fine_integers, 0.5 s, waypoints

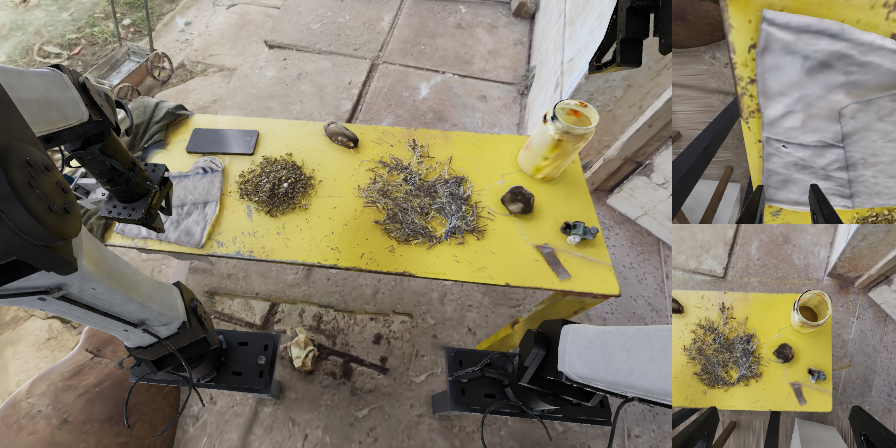R 275 -273 310, 48 1 -88, -1 -100 -2, 95. L 206 352 47, -1 -2 -100, 100 -6 -1, 33. Camera -75 13 542, 51 7 -86, 8 -100 -3
27456,-27309,30960,-30296,229,-7781,9460,20637,35154,4654,22806,21500,-250,3303

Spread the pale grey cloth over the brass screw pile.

27456,-27305,30961,-30294,227,-7781,9460,19032,35531,1361,23476,20760,-220,3200
